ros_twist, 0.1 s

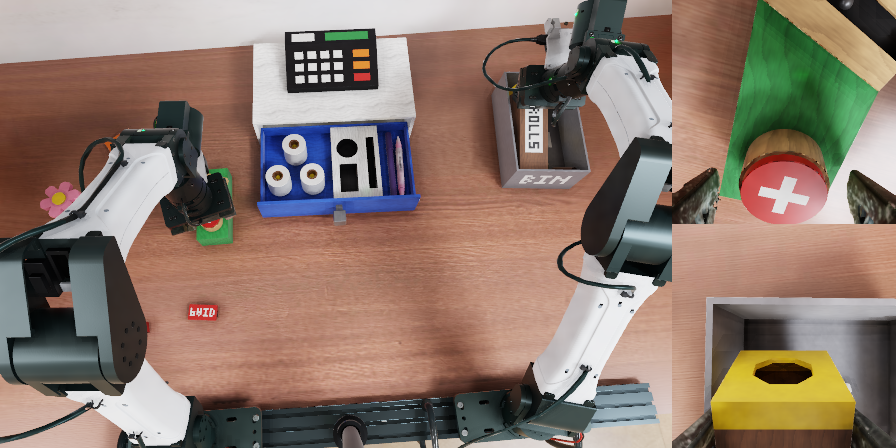R 539 -362 89, 45 -1 -90, -7 -100 -2, 52. L 346 234 60, 1 1 -100, 28 -96 0, 58. Camera 72 30 786, 32 -2 -95, -7 -100 0

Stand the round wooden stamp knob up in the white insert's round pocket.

right_twist: {linear: {x: -0.009, y: -0.011, z: -0.056}, angular: {x: 0.06, y: 0.37, z: 0.01}}
right_gripper: {position: 0.010}
left_twist: {linear: {x: -0.020, y: -0.010, z: -0.003}, angular: {x: 0.09, y: 0.00, z: -0.10}}
left_gripper: {position: 0.060}
